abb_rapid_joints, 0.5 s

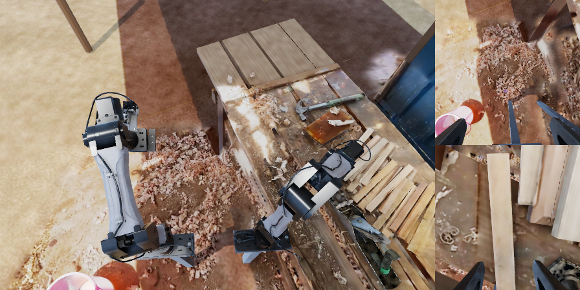R joints -54 98 61 -34 -2 -9, 226 -471 44, 23 -24 -94, -71 -71 1, 55. L joints 12 77 100 -85 7 11, 274 218 303, 46 -2 -89, -2 -100 1, 92. Camera -142 -24 984, 49 -1 -87, -6 -100 -2
T_ROB_R: MoveAbsJ [-54.0,97.7,61.5,-33.9,-1.9,-8.8], vmax, fine, tool0;
T_ROB_R: g_MoveTo 54.7;
T_ROB_L: MoveAbsJ [11.9,76.7,99.7,-85.3,7.4,11.3], vmax, fine, tool0;
T_ROB_L: g_MoveTo 92.0;

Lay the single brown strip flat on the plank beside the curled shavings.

T_ROB_R: MoveAbsJ [-52.9,95.0,59.8,-30.8,-3.3,-9.5], vmax, fine, tool0;
T_ROB_R: g_MoveTo 55.8;
